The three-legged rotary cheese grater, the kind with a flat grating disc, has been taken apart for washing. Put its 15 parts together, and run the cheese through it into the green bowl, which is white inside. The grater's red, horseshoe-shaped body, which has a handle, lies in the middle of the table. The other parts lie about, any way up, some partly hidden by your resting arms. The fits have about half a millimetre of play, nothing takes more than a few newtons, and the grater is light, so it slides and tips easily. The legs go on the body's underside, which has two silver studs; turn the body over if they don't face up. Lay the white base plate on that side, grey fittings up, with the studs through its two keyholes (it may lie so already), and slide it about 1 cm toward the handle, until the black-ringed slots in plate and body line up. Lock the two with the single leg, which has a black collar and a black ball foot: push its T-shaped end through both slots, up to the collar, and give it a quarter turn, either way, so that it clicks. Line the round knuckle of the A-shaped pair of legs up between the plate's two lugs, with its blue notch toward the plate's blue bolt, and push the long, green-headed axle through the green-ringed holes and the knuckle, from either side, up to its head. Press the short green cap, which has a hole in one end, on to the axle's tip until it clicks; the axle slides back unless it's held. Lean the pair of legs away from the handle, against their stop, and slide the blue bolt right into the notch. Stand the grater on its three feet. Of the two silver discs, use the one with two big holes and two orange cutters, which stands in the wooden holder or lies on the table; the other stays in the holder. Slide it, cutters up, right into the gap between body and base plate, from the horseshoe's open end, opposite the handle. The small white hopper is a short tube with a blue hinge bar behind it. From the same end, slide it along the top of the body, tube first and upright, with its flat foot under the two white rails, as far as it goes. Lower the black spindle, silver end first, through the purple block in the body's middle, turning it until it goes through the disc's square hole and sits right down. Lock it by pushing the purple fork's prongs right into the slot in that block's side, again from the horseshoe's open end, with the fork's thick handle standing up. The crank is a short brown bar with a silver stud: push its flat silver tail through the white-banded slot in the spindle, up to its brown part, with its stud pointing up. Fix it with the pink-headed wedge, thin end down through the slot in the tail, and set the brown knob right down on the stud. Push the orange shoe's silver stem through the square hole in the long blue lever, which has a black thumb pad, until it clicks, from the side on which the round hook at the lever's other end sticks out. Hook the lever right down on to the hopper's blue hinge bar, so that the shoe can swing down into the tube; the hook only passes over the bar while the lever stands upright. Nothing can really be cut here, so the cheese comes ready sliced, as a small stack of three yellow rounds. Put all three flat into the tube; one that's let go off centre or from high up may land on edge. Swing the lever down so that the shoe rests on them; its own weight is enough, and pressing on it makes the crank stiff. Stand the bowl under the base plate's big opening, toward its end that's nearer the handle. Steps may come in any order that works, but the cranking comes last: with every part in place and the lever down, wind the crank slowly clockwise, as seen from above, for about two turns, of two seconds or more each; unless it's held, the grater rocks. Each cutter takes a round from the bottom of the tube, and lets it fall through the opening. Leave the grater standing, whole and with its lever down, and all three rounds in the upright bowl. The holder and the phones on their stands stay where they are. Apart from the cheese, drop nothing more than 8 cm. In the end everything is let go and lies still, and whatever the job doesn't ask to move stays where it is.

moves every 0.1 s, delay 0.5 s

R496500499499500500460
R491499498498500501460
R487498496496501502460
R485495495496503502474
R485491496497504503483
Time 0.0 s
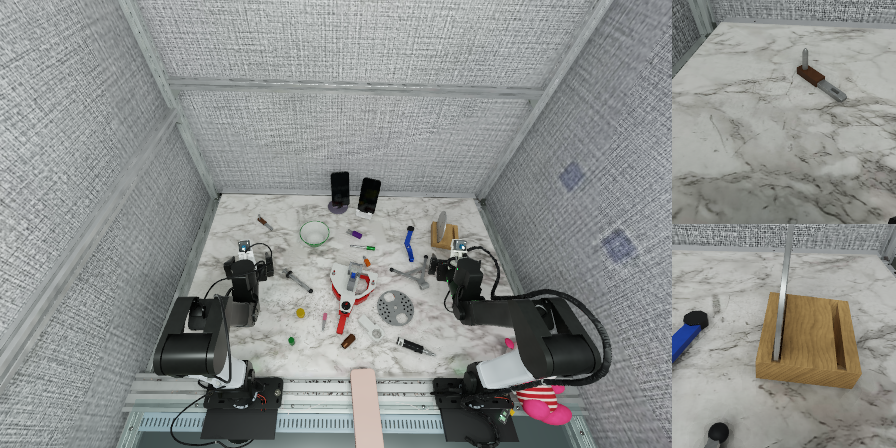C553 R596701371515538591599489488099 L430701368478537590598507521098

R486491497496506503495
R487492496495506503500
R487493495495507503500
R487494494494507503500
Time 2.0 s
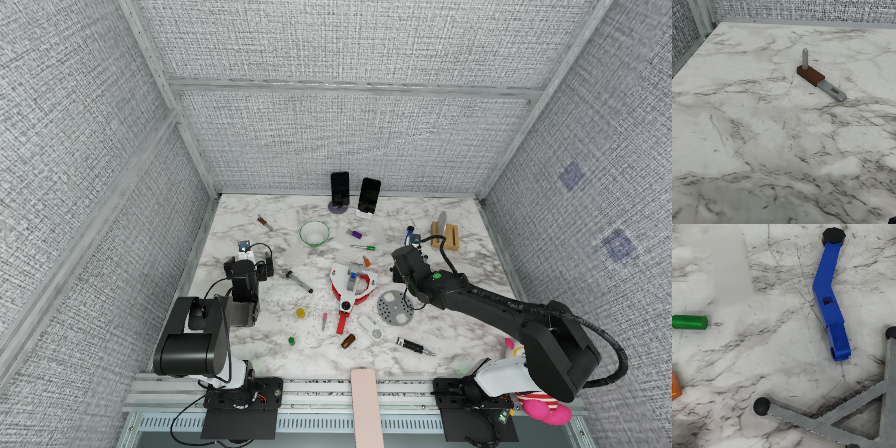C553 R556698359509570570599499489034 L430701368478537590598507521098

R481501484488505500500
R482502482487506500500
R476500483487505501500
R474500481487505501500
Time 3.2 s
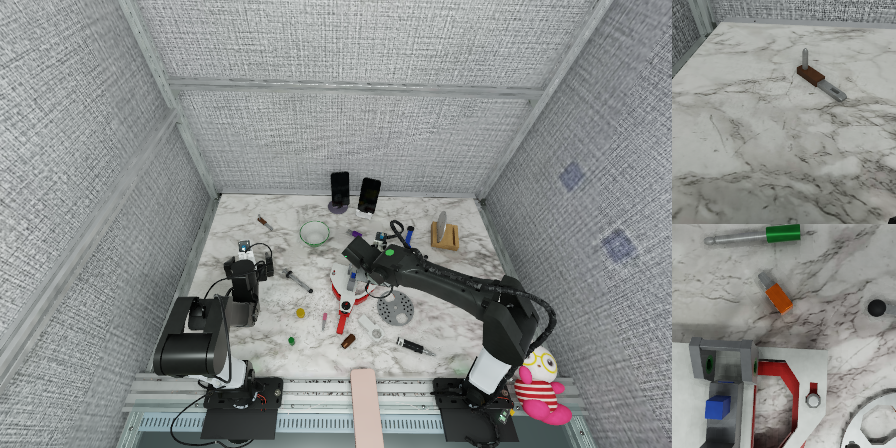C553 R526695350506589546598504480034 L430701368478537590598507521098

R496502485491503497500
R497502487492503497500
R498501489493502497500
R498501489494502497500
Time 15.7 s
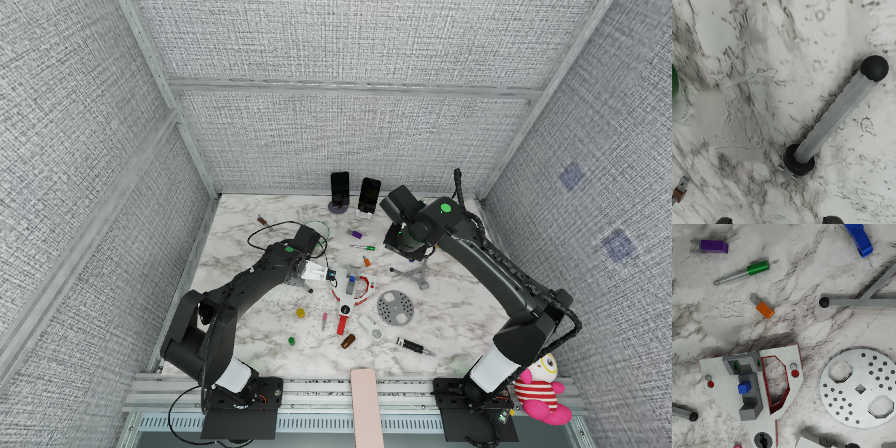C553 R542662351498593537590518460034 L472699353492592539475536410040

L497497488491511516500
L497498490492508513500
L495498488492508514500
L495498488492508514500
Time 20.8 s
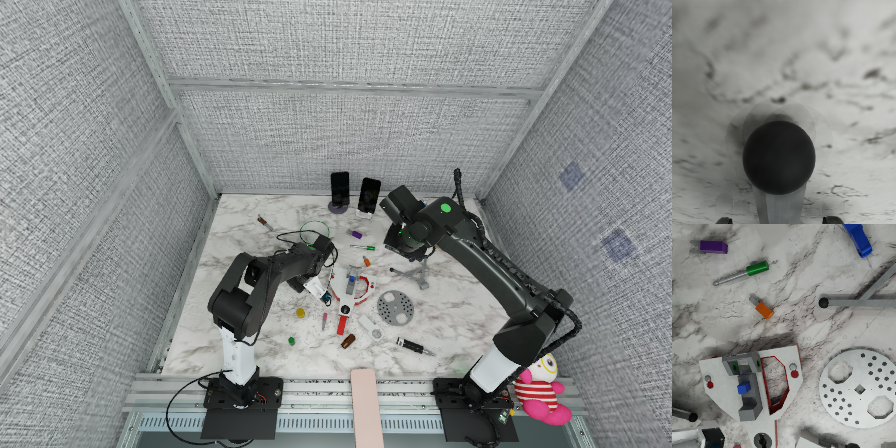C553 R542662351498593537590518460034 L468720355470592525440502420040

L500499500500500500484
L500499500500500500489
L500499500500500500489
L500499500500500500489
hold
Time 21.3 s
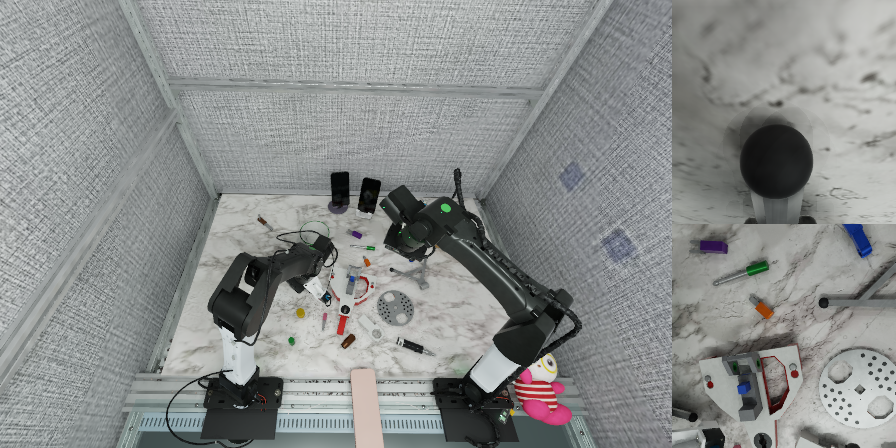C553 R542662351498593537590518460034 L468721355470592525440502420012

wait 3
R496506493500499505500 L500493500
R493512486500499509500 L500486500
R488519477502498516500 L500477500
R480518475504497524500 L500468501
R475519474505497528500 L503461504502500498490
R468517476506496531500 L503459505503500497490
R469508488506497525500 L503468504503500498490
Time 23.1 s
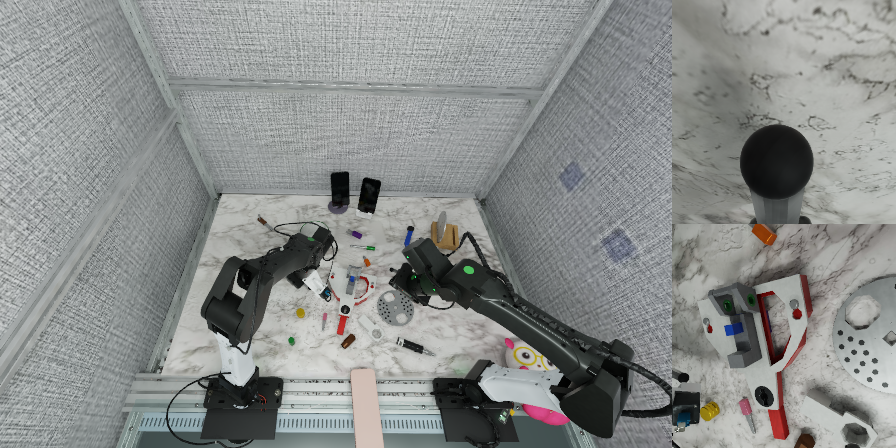C553 R542682329466587536579547461034 L469710354473594520440500420012

R471500485505496526500 L528470483490494473490
R475493492505496521500 L529472481489493472490
R478486499504497515500 L531472482489493472490
R481482504504497512500 L533472482489493471490
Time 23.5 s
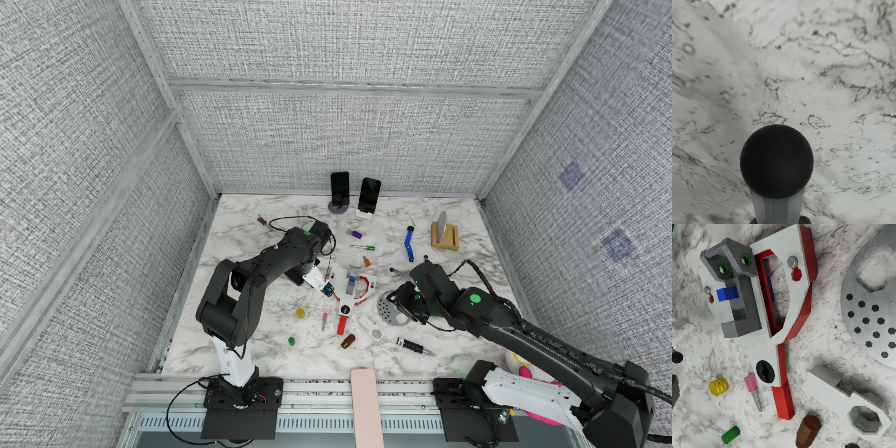C553 R539690322451579537570561463034 L473705352485598514443503418012

R483484503503497509500 L533471483489493471490
R485487502503497507500 L533471483489493470490
R487489501502496506500 L534472483489494470490
R489491501502497505500 L534473482489494470490
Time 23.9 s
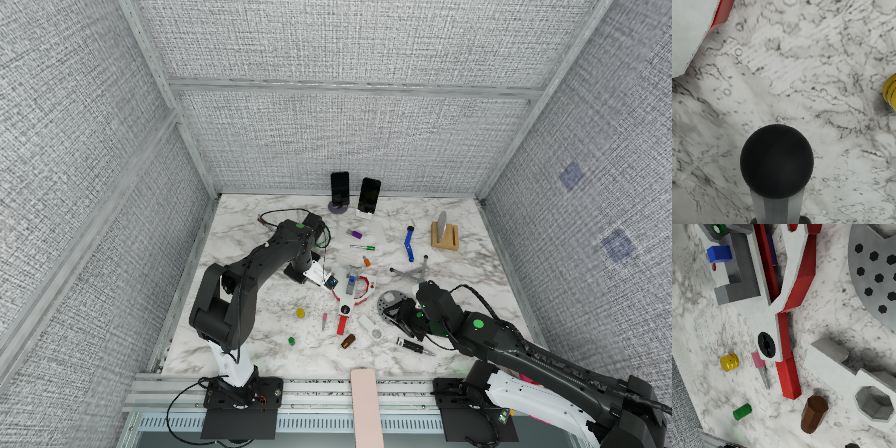C553 R536694317440570538560571464034 L478700347507600503449506414012

R493493501501498503500 L533476480488494470490
R496495501 L533478479488494469490
R498497501 L533477482488493469490
R498497501 L533477485490494469490
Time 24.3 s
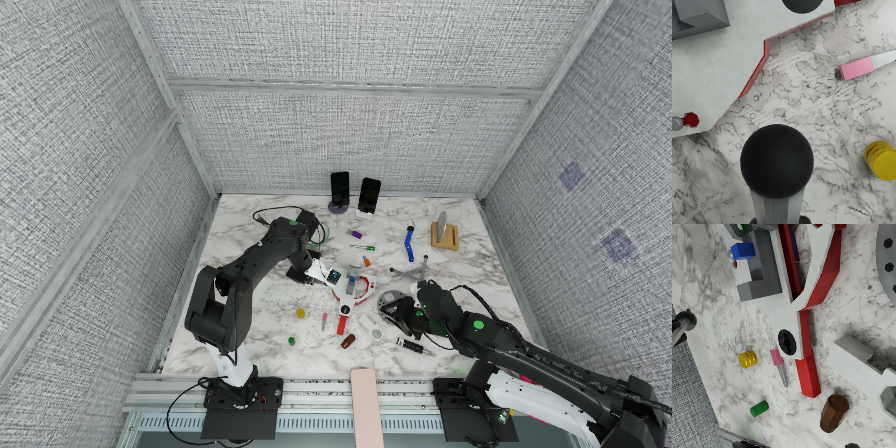C553 R534692318436566539557575466034 L486696343531595494456508410012

R499497500 L533476488491494470490
R499497501 L531477489492495472490
R500497501 L529477490493496474490
L526477492494497476490
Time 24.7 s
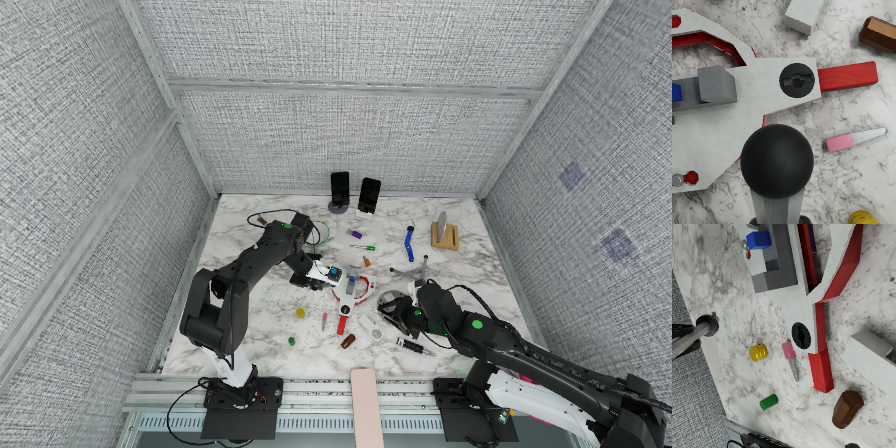C553 R532691318434565538555576467034 L493695337553583484463506407012

L524478493495497478490
L521478495496497480490
R502502500 L519479495497498481490
R501501500 L518479496498499482490
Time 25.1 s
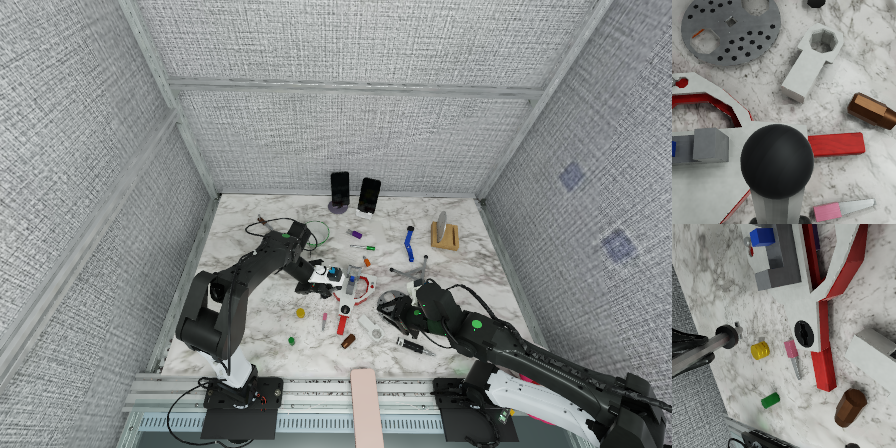C553 R532690318433564538555577468034 L499694332570569480470503405012

L518480495498499483490
L517481495499500484490
L516481495499500485490
L515481496499500485490
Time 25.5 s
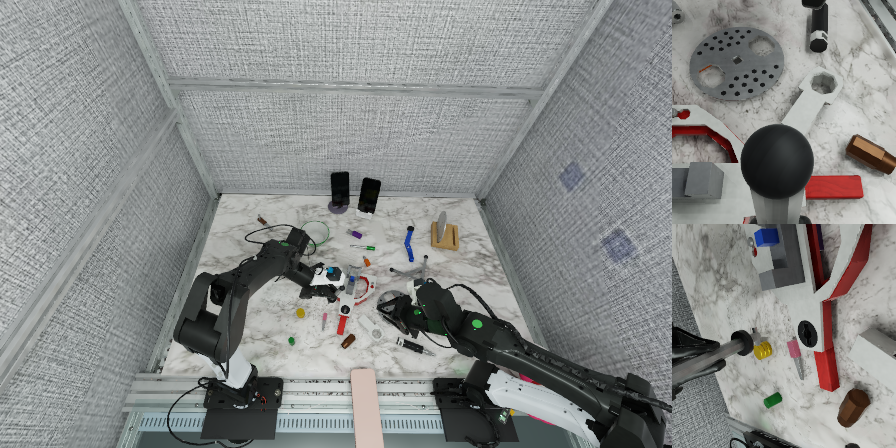C553 R532690318433564538555577468034 L502694331579557480475501403012

L514481496499500486490
L513481497500501486490
L513481497501501487490
L512482497501502488490
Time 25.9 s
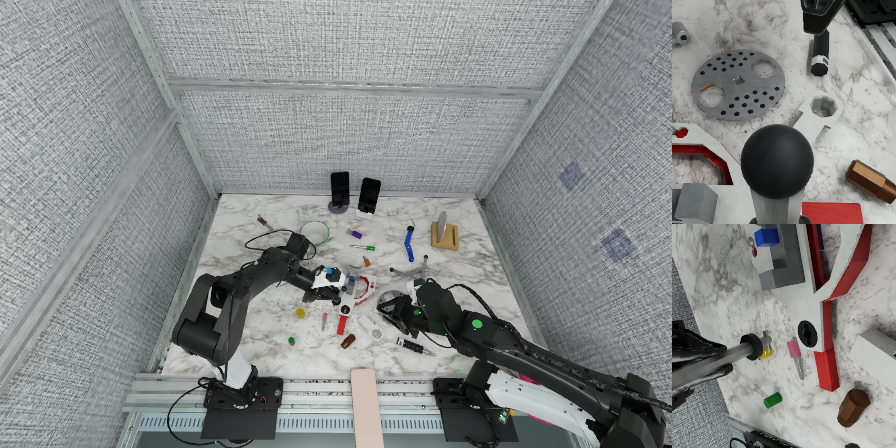C553 R532690318433564538555577468034 L505694329585550481478500402012

L511484496501502489490
L510484497501502489490
L509485497501502490490
L509486497501503490490
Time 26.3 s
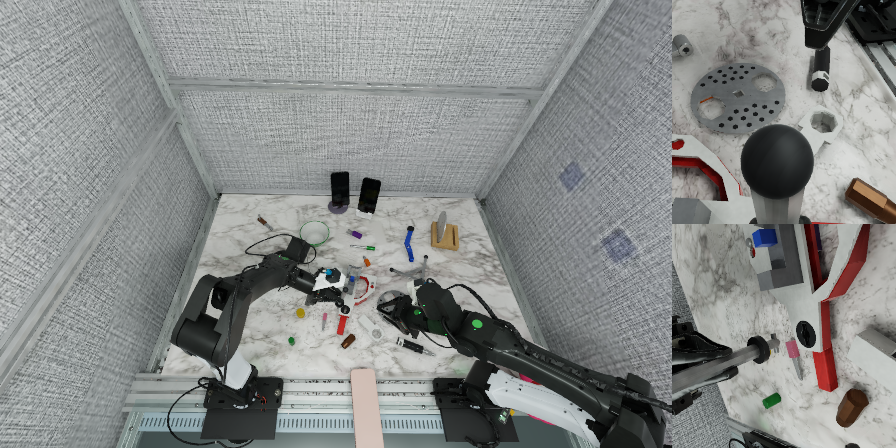C553 R532690318434564538555577467034 L507694329588544481480498402012

L509486497502503491490
L508488497501503491490
L507490496501503492490
L507491497501503492490
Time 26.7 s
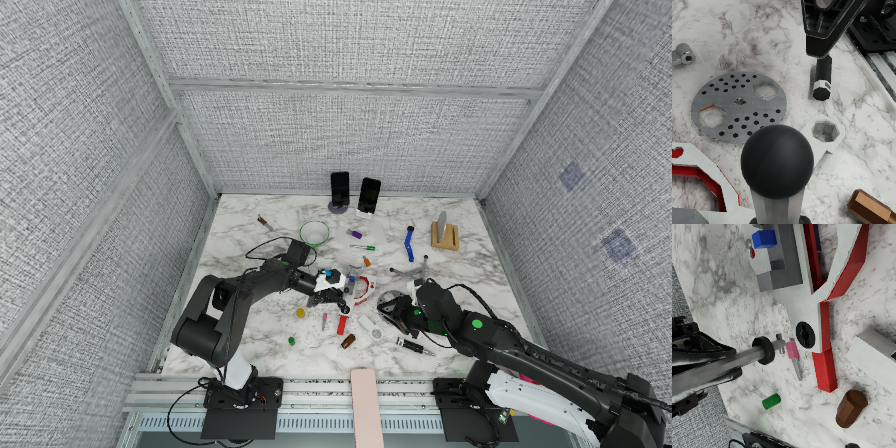C553 R532690318434564538555577467034 L508695328589541482481498402012

L507492497501503493490
L507494497500503493490
L506495496500503494490
L506497496500503494490
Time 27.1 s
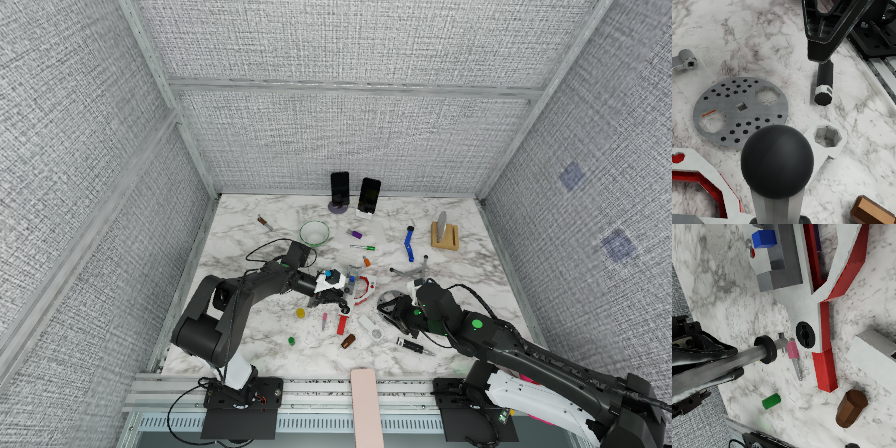C553 R532690318434564538555577467034 L509695328591539482481499402012

L506497496500503494490
L506498497500503494490
L506498497500503494490
L506495497501504494490
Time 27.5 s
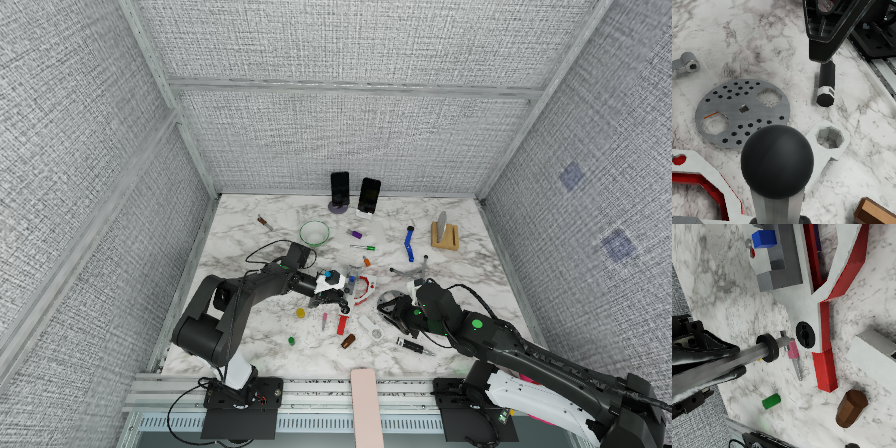C553 R532690318434564538555577467034 L509696329591538483482500402012

L506492497501504494490
L506490497501504494490
L506490497501504494490
L506490497501504494490
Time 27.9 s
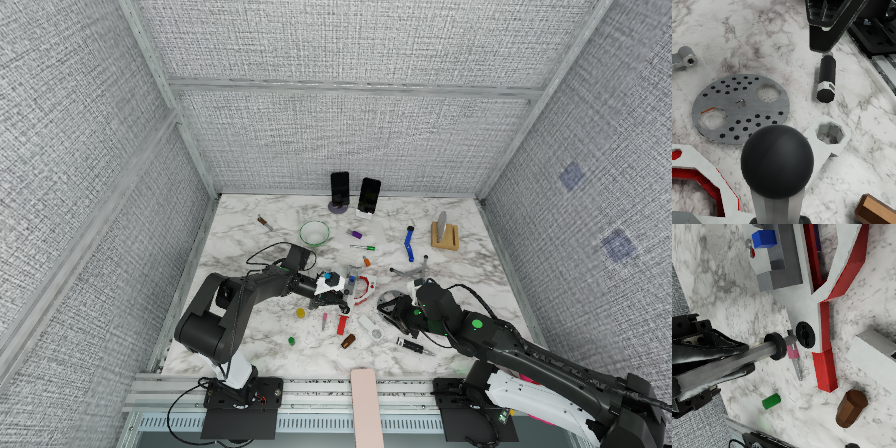C553 R532690318434564538555577467034 L509698328591538483482499402012

L506489497501504494490
L506490498502503494490
L504492500502502496490
L503494501502501497490
L501497501
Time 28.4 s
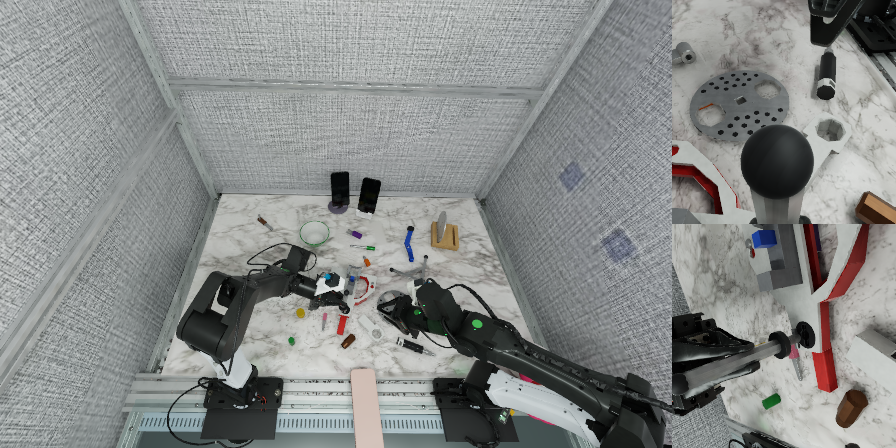C553 R532690318434564538555577467034 L509699328591537482481498402012

L501498502
hold
hold
hold
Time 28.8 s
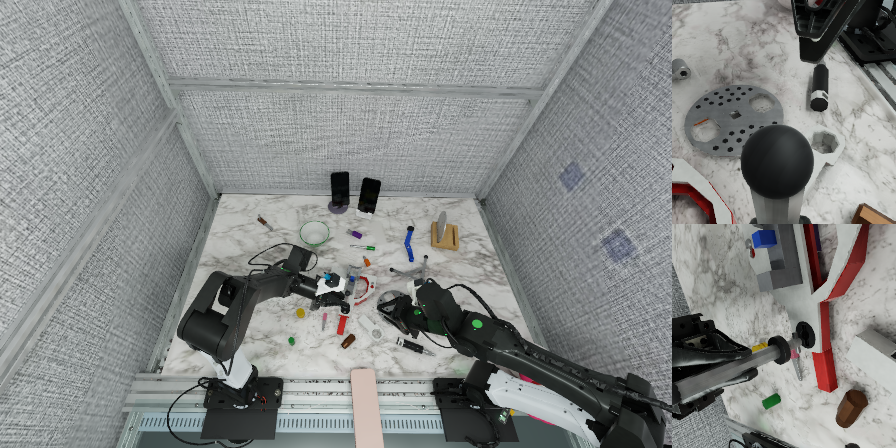C553 R532690318434564538555577467034 L510697327592533480479500402012

L500501502
L500502504
L500503504
L499505504
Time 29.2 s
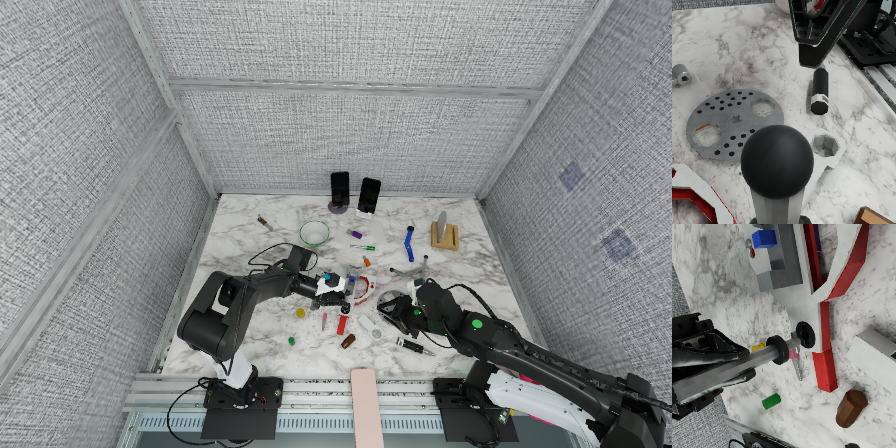C553 R532690318434564538555577467034 L510696327592533480478501402012

L498505503
L498504502
L499503501
L499503500
L499503500
L498502501
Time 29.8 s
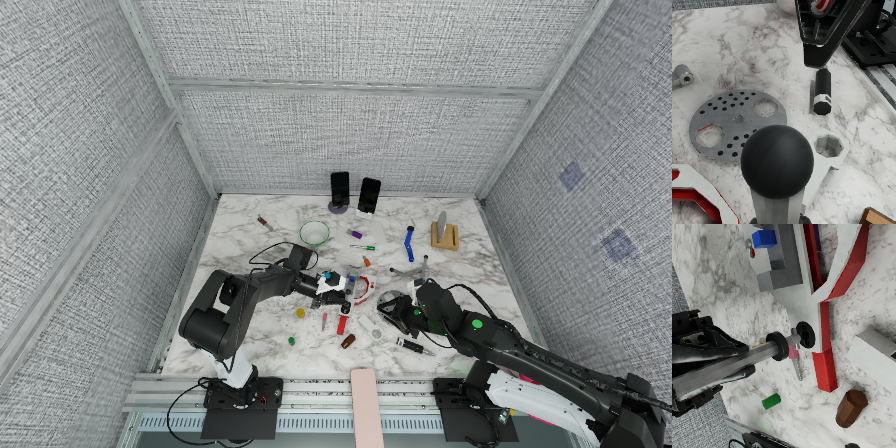C553 R532690318434564538555577467034 L511697328592533480478501402012

L499502500
hold
hold
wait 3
L499504500
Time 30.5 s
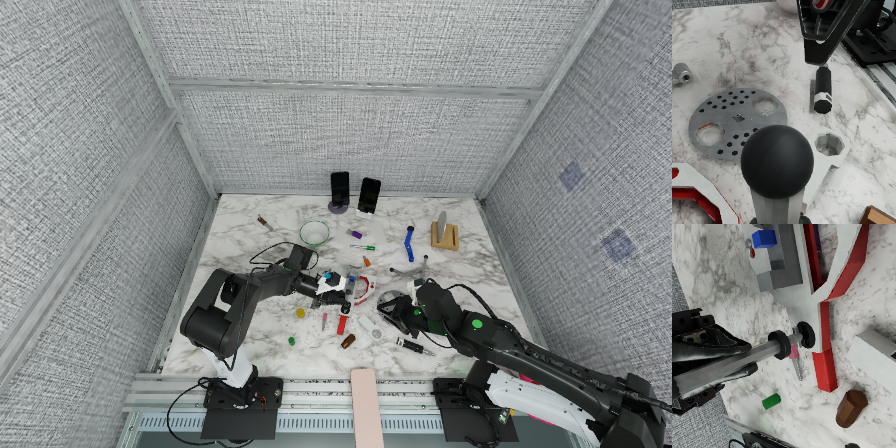C553 R532690318434564538555577467034 L511697328592533480478501402012

L499506500
L499506500
L499503500
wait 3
L499502500
L499504500
